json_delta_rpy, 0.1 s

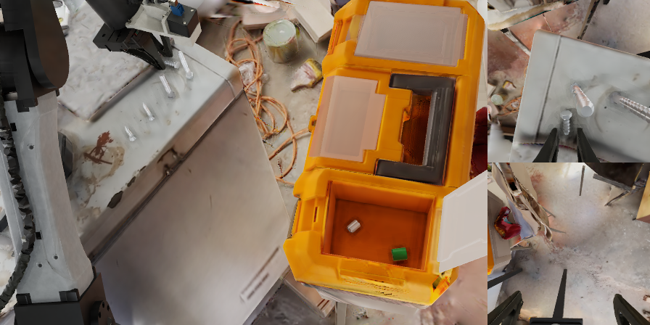R 276 -355 314, 47 -1 -88, -1 -100 0, 93. L 401 440 16, -2 -35 -94, -100 2 2, 21. Camera 5 13 713, 35 31 -88, 40 -90 -16

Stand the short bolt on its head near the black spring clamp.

{"left": {"position": {"x": -0.4, "y": -0.1, "z": -0.7}, "rotation": {"roll": 0.0, "pitch": -0.1, "yaw": 0.2}, "grip": 0.16}}
